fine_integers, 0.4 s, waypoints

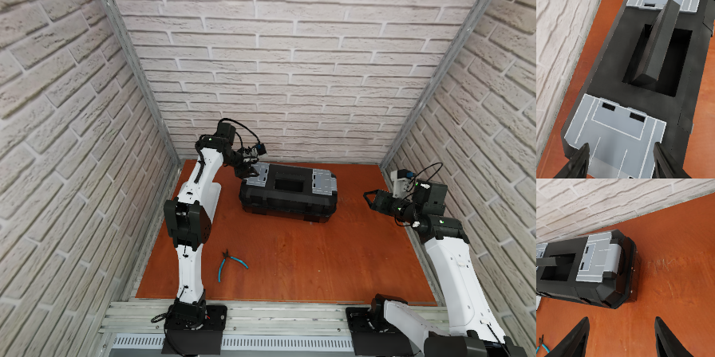R 319 -287 290, 77 27 -58, 2 -91 -40, 58. L 476 124 253, 29 -63 -72, -96 -23 -18, 55. Camera -104 79 884, 64 -1 -77, 1 -100 2
31896,-28690,28960,-24839,2185,-11726,5841,47587,12445,25300,20297,-17145,9624,5538

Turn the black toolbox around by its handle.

31882,-28687,28939,-24844,2185,-11715,5782,46122,5232,25779,15943,-19540,11228,5650
